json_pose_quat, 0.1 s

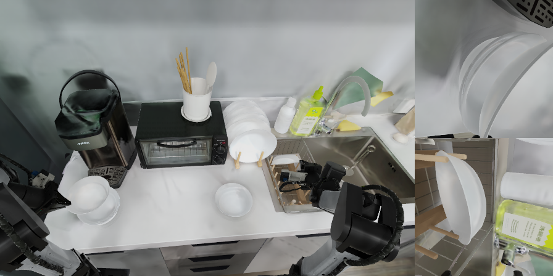R 415 -411 94, 89 5 -45, 45 5 89, 45. L 200 431 124, 26 -41 -87, 47 -73 49, 5. Camera -113 -20 813, 68 0 -73, 3 -100 3
{"right": {"position": [0.415, -0.411, 0.094], "rotation": [0.364, 0.577, 0.627, 0.377], "gripper": 0.045}, "left": {"position": [0.200, 0.431, 0.124], "rotation": [0.244, 0.928, 0.274, 0.069], "gripper": 0.005}}

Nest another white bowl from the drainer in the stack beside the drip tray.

{"right": {"position": [0.411, -0.414, 0.081], "rotation": [0.360, 0.590, 0.621, 0.369], "gripper": 0.046}, "left": {"position": [0.200, 0.425, 0.127], "rotation": [0.258, 0.924, 0.275, 0.069], "gripper": 0.000}}
